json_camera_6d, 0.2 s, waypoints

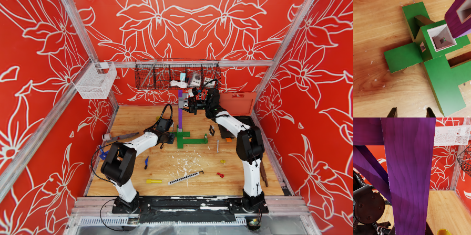R 23 -70 816, -100 2 0, -2 -76 66, 22. L -43 137 946, 27 19 94, 93 19 -30, 31. Camera 881, -1 -65 -76
{"right": {"position": [0.023, -0.070, 0.816], "rotation": [-0.012, -0.655, -0.755, -0.019, -0.755, 0.655], "gripper": 0.022}, "left": {"position": [-0.043, 0.137, 0.946], "rotation": [0.234, -0.963, 0.131, 0.934, 0.185, -0.305], "gripper": 0.031}}

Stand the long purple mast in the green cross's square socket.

{"right": {"position": [0.019, -0.064, 0.819], "rotation": [-0.012, -0.650, -0.760, -0.026, -0.760, 0.650], "gripper": 0.000}, "left": {"position": [-0.043, 0.137, 0.946], "rotation": [0.234, -0.963, 0.131, 0.934, 0.185, -0.305], "gripper": 0.031}}
